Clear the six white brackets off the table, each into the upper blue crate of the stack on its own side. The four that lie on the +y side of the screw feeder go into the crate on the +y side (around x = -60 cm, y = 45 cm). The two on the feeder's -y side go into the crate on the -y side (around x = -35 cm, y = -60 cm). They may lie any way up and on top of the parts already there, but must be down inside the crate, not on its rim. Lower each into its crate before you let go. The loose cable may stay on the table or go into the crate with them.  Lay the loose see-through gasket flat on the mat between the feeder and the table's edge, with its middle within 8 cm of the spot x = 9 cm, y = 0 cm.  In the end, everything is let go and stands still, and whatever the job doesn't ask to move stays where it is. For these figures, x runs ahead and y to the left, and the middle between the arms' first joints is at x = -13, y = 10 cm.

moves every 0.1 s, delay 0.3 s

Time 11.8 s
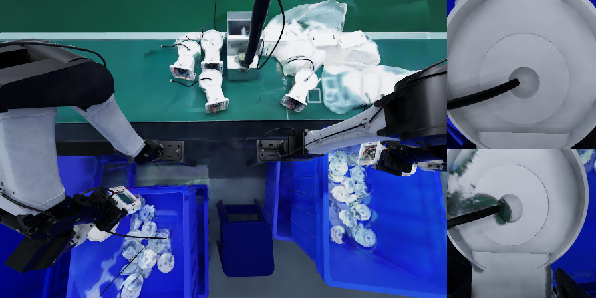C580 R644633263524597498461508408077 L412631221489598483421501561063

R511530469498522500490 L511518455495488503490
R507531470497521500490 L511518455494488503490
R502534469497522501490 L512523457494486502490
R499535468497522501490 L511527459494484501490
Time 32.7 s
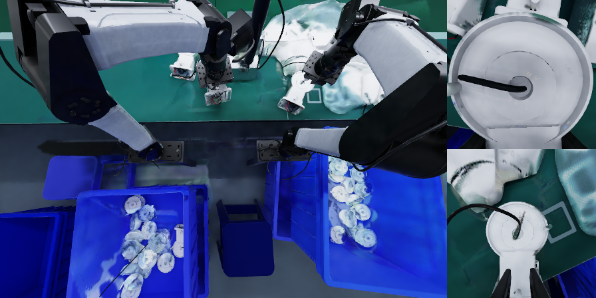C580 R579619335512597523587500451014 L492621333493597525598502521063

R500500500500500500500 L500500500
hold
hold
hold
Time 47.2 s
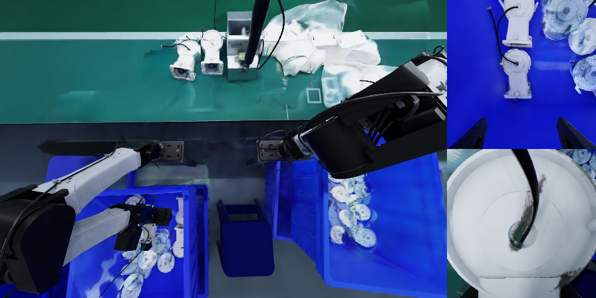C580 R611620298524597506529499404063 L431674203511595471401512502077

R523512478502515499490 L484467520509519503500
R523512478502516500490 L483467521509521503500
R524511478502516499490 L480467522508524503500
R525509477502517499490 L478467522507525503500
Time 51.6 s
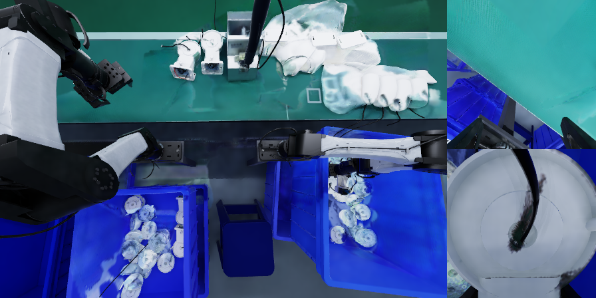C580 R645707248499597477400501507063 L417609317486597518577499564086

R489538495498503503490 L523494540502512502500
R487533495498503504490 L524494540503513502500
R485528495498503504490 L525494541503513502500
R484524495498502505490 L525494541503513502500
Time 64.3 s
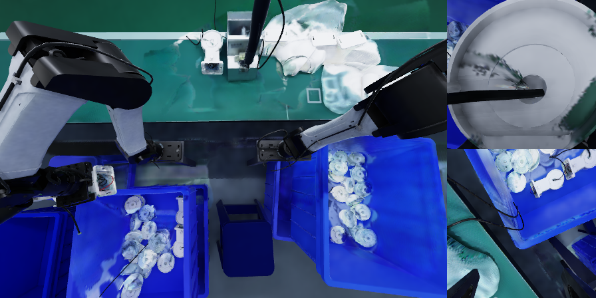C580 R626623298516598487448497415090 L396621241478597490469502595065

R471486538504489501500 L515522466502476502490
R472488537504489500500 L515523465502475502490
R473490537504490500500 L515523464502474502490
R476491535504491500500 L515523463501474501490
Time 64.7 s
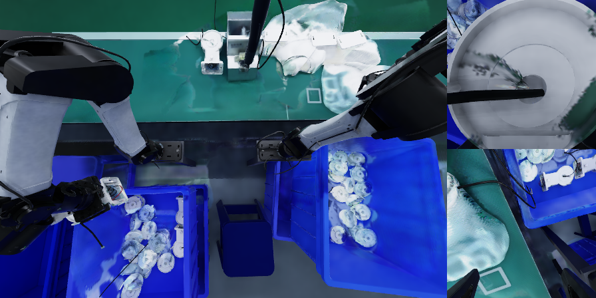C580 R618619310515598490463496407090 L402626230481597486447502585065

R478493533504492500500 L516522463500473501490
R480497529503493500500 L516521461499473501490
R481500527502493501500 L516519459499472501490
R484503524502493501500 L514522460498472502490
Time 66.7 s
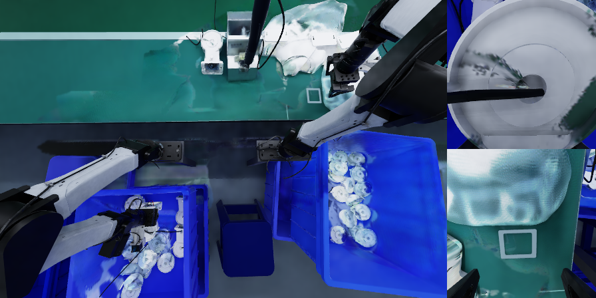C580 R601624333517598498496499400090 L416680204498598482400498497065

L499547502499499502490
L500547505
L500547507501499502490
L500547508
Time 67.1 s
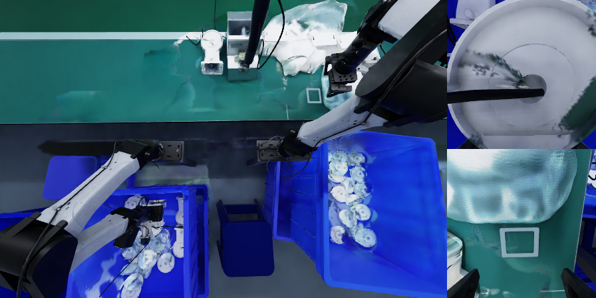C580 R600625333516599499497500400090 L416695203498598482400498496065

L501547509
L501546511
L502543514
L503538515503500501490
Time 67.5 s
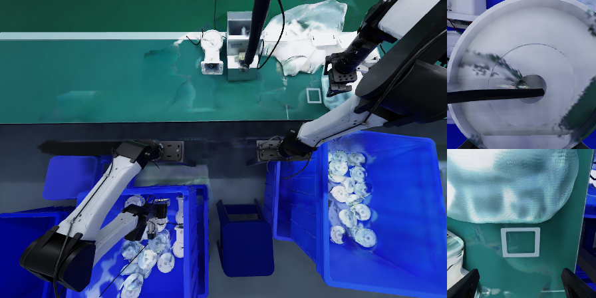C580 R600625334516599500497500400090 L415709202497598481400496496065

L503529516503500501490
L503525516504500500490
L504522517504499500490
L504522518504499500490
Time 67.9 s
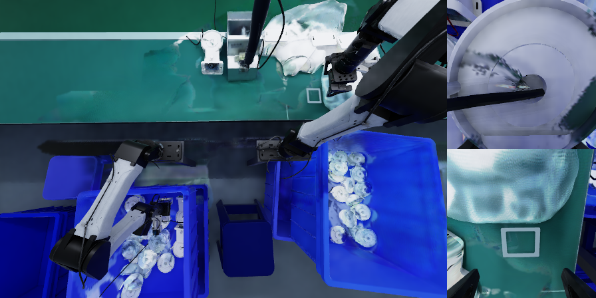C580 R600625334516599500497500400090 L415722201496598480400496496065

L505520521505499500490
L506518523505499500490
L506517522505499500490
L505514521505500500490
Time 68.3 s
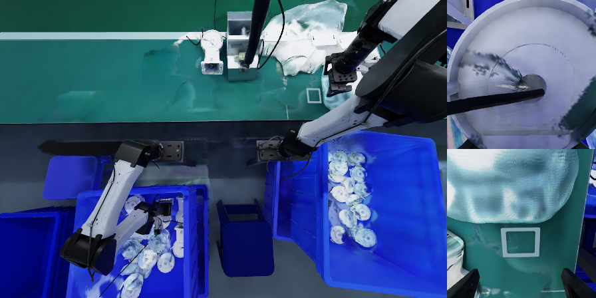C580 R600625334516599500497500400090 L414727199496598478400495497065

L505515521505499500490
L505515521505499500490
L506515522505499499490
L506512523505499499490
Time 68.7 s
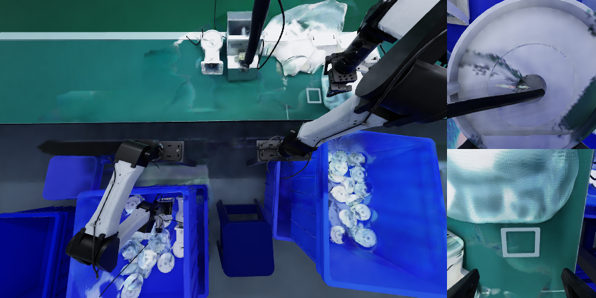C580 R600625334516599500497500400090 L414729200496598479400495497065

L506510523505499499490
L506508522505499499490
L506508522505499499490
L506508522505499499515
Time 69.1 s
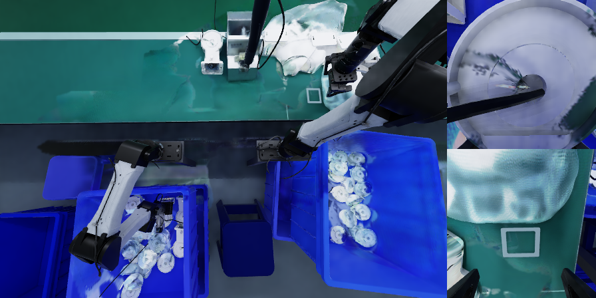C580 R600625334516599500497500400090 L414731200496598479400495497065

L505507519505500500515
L504505514503500500514
L502503510
L502502509
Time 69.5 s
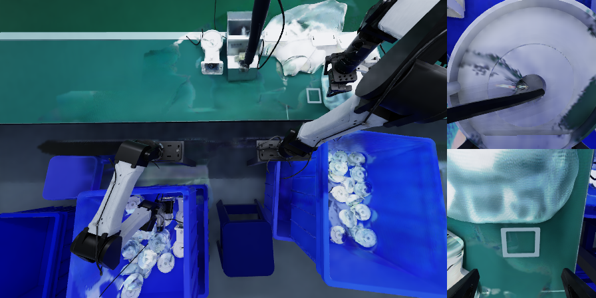C580 R600625334516599500497500400090 L415732201496598479400495496071

L501501506
L501500502
L500500501
hold
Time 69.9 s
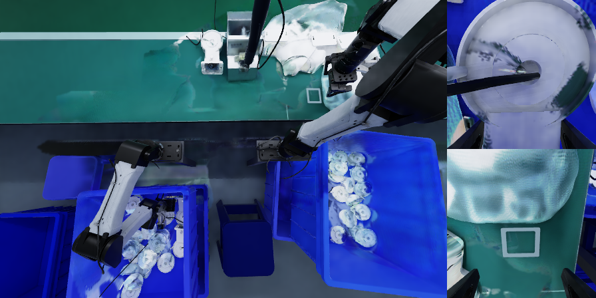C580 R600625334516599500497500400090 L415733204496598481400496496078

hold
R499501499500499504500 L499487495
R497504499500499508500 L497473488
R496506499500499512500 L495461481
R496511500500499513500 L494451476
R496517500500499513500 L494448478
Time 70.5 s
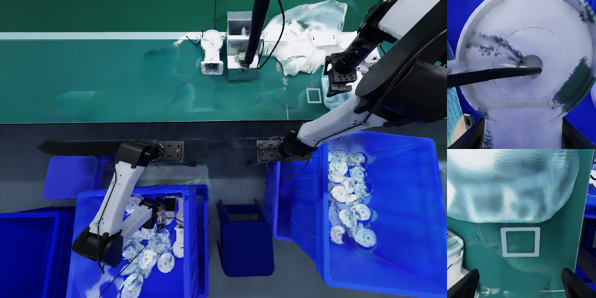C580 R600625334515599500498500400090 L416732205497598482400496496078

R495519500500499512500 L497449488
R496523500500499509500 L499451497
R497527501501499506500 L500451499
R497531500501500503500 L499451498
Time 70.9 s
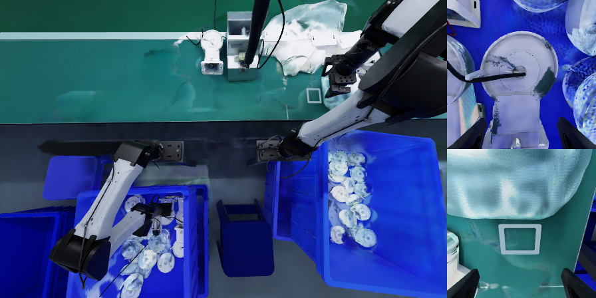C580 R599627333505600499499499400090 L414719201496598481400495496078

R499529500 L499451499498500500500
R501526502 L499451500
R502523504 L500451503498500500500
R501521502 L499451503498500501500
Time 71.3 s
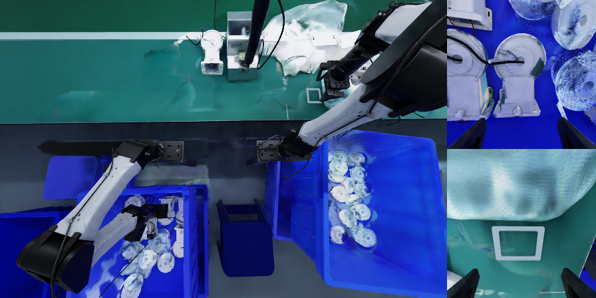C580 R598634333500600499500499400090 L415705203496598482400496496078

R500519501 L498451503497501501500
R500517500 L498452504
R499515500 L499452504498504500500
R499515499 L499452504499506500500
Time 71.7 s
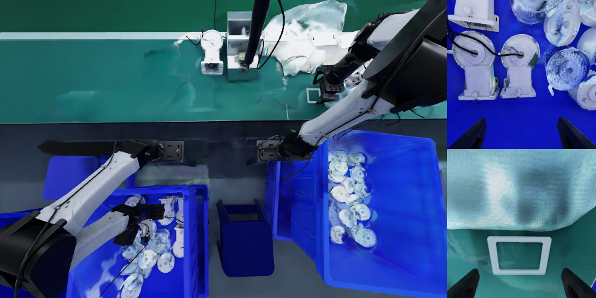C580 R599639333501600499500499400090 L416690205496598481400495496078

R498514498 L499453505499508500500
R498512498 L498453507500512500500
R498510498 L499454509501515499500
R498509498 L500454510501517499500
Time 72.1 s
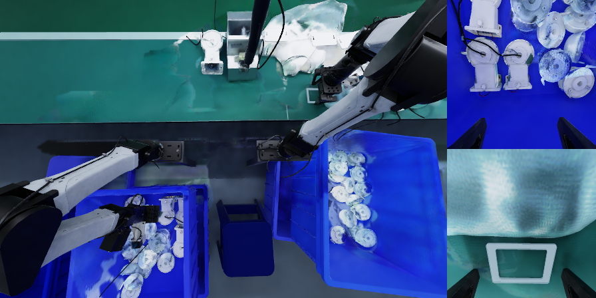C580 R599641334501600500500500400090 L416675206495597477400494498078

R498508497 L499455515502519499500
R498508497499501503500 L496456518502521499500
R498507497 L494457520502521499500
R499504498 L489462526501522499500
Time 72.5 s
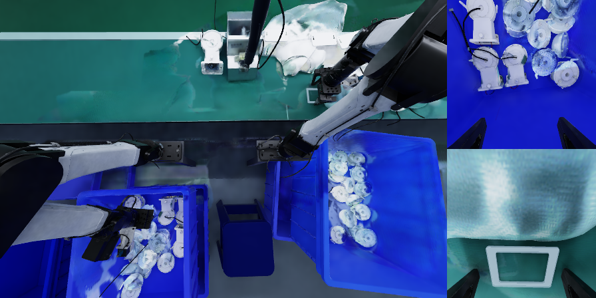C580 R599642334502600501500501400090 L415661206491597476401494510078

R499504498 L485467532501522500500
R499504498 L482471536501522500500
R499504498 L482477542502521500500
R499504498 L483481546503520499500
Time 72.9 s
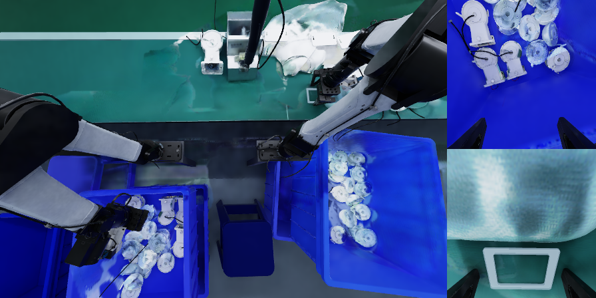C580 R599643334500600500500500400090 L414649212487597478404494528078

R499504498 L483483546502519499500
R499504498 L483483545502518500500
R499504498 L484483544502517500500
R499504498 L485483543502516500500
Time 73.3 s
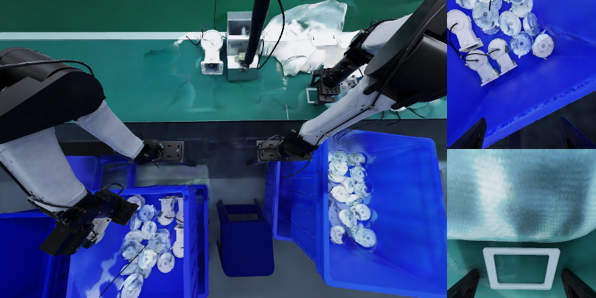C580 R599643334500600500500500400090 L408642223483597481412494547078

R499504498 L486483544503515500500
R499504498 L487483544503514500500
R499504498 L488483542502513500500
R499504498 L487481540501513500500
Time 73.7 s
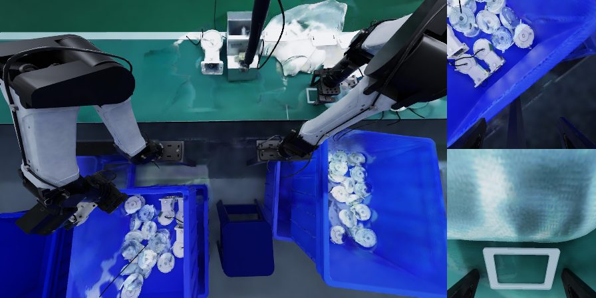C580 R599643334500600500500500400090 L401636236478596485424493565078

R499504498 L486478538501512501500
R499504498 L485476535500511501500
R499504498 L487474534499511502505
R499504498 L489475535499511502505
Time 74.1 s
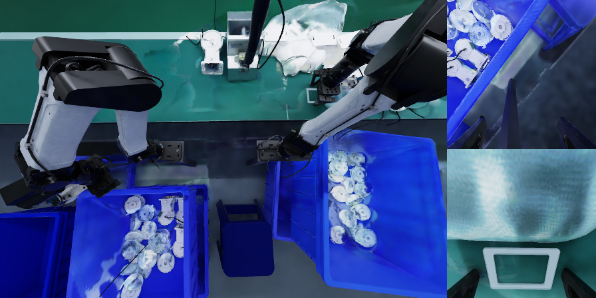C580 R599643334500600500500500400090 L397633250477597493438491578078

R499505498 L491475535499510502500
R499505498 L493475536499510503500
R499504498 L496474536499510503500
R499504498 L498474535499510503500
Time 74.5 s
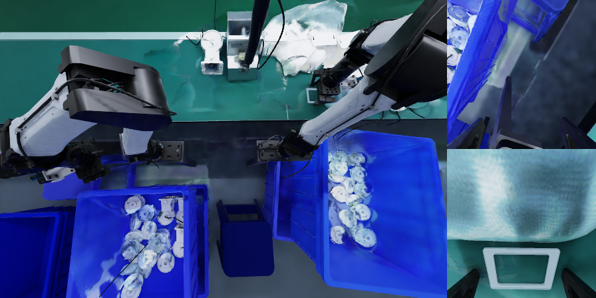C580 R599643334500600500500500400090 L392628263476597499453490588083

R499504498 L502474535499510503500
R499504498 L505474535499510503500
R499504498 L507475535500510503500
R499504498 L510475533500510503500
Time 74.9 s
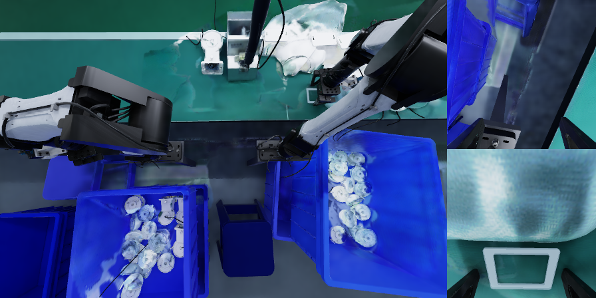C580 R599643334500600500500500400090 L391623277476597504470489595083

R499504498 L513475532500510503500
R499504498 L516476532500510503500
R499504498 L519476530500510503500
R499504498 L521476528500510503500
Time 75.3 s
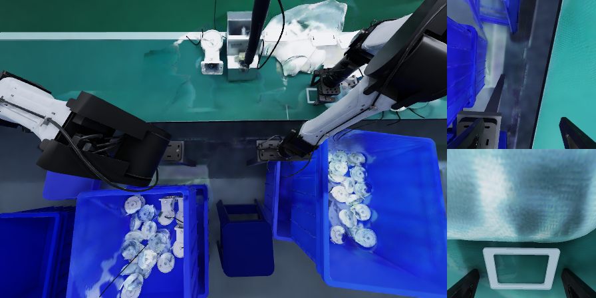C580 R599643334500600500500500400090 L394618290477597508487488598083

R499504498 L522476526501510503500
R499504498 L524477525501510503500
R499504498 L526479524501510503500
R499504498 L527480524501510503500
